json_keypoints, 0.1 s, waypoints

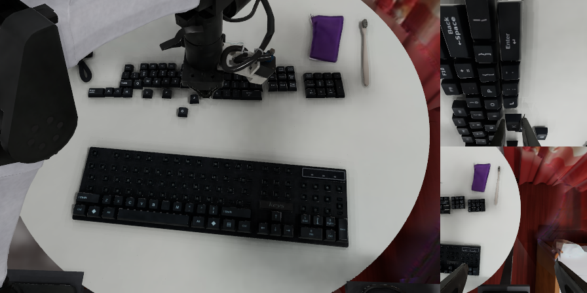R 280 -354 295, 45 2 -89, -1 -100 -3, 92. L 373 33 30, -1 2 -100, -100 1 1, 16. Camera 26 -13 535, 42 3 -91, 3 -100 -2
{"right": {"points": [225.3, -356.5, 402.2, 280.3, -298.1, 296.9, 279.5, -409.8, 293.8]}, "left": {"points": [374.4, 30.7, 149.6, 355.1, 33.4, 29.8, 391.4, 33.1, 29.4]}}

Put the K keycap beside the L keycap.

{"right": {"points": [225.1, -356.4, 402.4, 280.1, -297.9, 297.2, 279.5, -409.7, 294.1]}, "left": {"points": [374.0, 31.0, 146.4, 356.7, 33.4, 26.5, 389.8, 33.1, 26.3]}}
